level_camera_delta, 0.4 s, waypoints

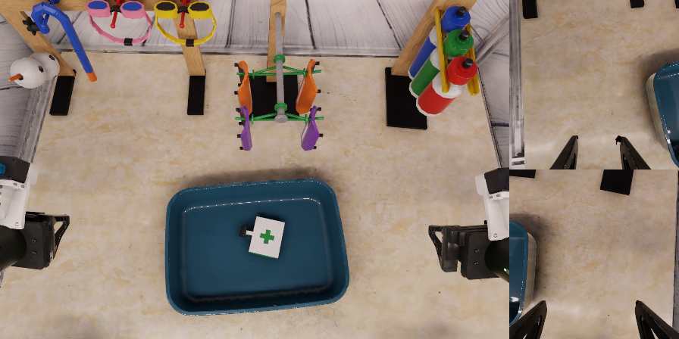R 327 536 90, -5 85 52, 100 1 7, 87. L -322 533 105, 8 85 51, 99 -3 -12, 42. Camera 754, 0 94 34, 100 0 0

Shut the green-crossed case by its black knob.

R500500500500500500501 L500498503501500500501
